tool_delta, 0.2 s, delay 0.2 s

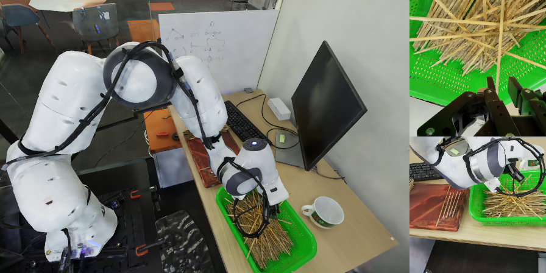R 310 730 286, 40 88 -24, 50 0 86, 24. Camera 875, 4 74 67, 100 -6 0

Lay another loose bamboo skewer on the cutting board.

R501501510500500500499
